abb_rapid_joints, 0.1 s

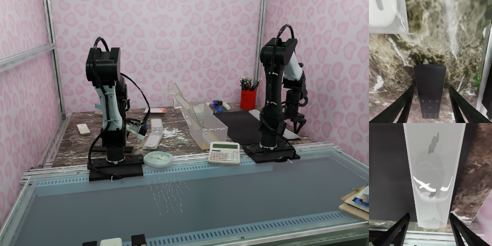R joints -53 82 40 -48 0 -58, 124 -466 24, -1 0 -100, 9 -100 0, 74. L joints -8 65 26 -52 0 98, 135 283 18, -1 1 -100, -96 28 1, 65. Camera -1050 275 520, 92 -20 -32, -21 -98 0
T_ROB_R: MoveAbsJ [-52.9,82.3,40.2,-47.9,0.3,-57.8], vmax, fine, tool0;
T_ROB_R: g_MoveTo 74.2;
T_ROB_L: MoveAbsJ [-8.3,64.9,26.3,-51.5,-0.4,97.7], vmax, fine, tool0;
T_ROB_L: g_MoveTo 64.9;

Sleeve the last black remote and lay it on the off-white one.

T_ROB_R: MoveAbsJ [-53.0,82.2,39.6,-46.6,-0.1,-58.0], vmax, fine, tool0;
T_ROB_R: g_MoveTo 74.1;
T_ROB_L: MoveAbsJ [-7.8,65.5,26.1,-50.8,0.3,98.1], vmax, fine, tool0;
T_ROB_L: g_MoveTo 65.9;
